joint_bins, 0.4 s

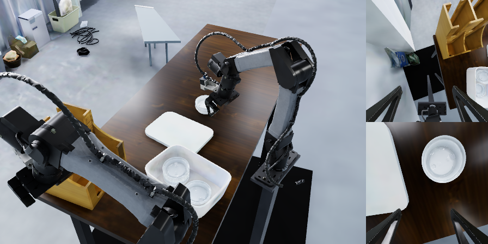R joints -14 89 56 -42 -1 -9, 309 -381 80, 26 -4 -96, -8 -100 2, 92. L joints 13 77 99 -84 7 10, 277 354 328, 49 0 -87, 1 -100 1, 93. Camera -280 537 939, 49 -58 -65, -77 -64 0

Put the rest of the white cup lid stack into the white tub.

115 140 135 132 124 116 255 128 128 128 128 128 128 255
